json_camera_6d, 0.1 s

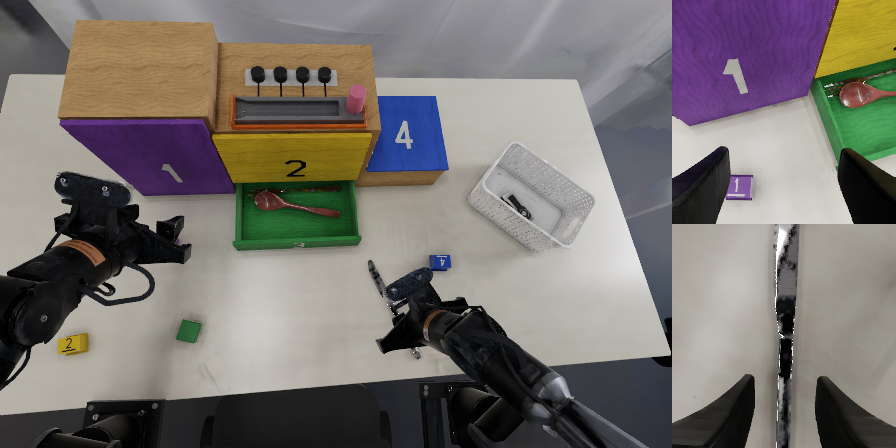R 132 174 639, -17 14 98, 90 -39 21, 33. L -263 -8 502, 8 -37 93, 97 24 2, 60. Camera 707, 9 -30 -95
{"right": {"position": [0.132, 0.174, 0.639], "rotation": [-0.411, -0.910, 0.057, 0.896, -0.391, 0.210], "gripper": 0.033}, "left": {"position": [-0.263, -0.008, 0.502], "rotation": [0.232, -0.896, -0.378, 0.970, 0.244, 0.017], "gripper": 0.060}}

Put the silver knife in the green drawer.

{"right": {"position": [0.126, 0.178, 0.665], "rotation": [-0.394, -0.916, 0.067, 0.904, -0.374, 0.205], "gripper": 0.034}, "left": {"position": [-0.263, -0.009, 0.502], "rotation": [0.232, -0.896, -0.378, 0.970, 0.243, 0.017], "gripper": 0.061}}
